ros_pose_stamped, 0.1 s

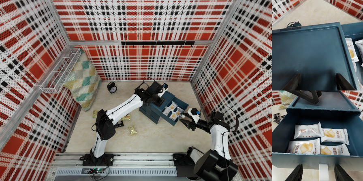R 225 -275 191, 60 70 -39, 77 -64 3, 51. L 346 -122 239, 44 -54 -72, -78 -63 0, 57. Camera -120 49 895, 64 0 -77, 0 -100 0
right_pose: {position: {x: 0.2249, y: -0.2750, z: 0.1911}, orientation: {x: -0.752, y: -0.359, z: -0.505, w: 0.224}}
right_gripper: {position: 0.0511}
left_pose: {position: {x: 0.3455, y: -0.1218, z: 0.2387}, orientation: {x: 0.836, y: -0.401, z: 0.338, w: 0.161}}
left_gripper: {position: 0.0566}

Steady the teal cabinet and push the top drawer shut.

right_pose: {position: {x: 0.2617, y: -0.2671, z: 0.1947}, orientation: {x: -0.765, y: -0.312, z: -0.519, w: 0.219}}
right_gripper: {position: 0.0523}
left_pose: {position: {x: 0.3393, y: -0.1153, z: 0.2174}, orientation: {x: 0.849, y: -0.407, z: 0.304, w: 0.144}}
left_gripper: {position: 0.0571}
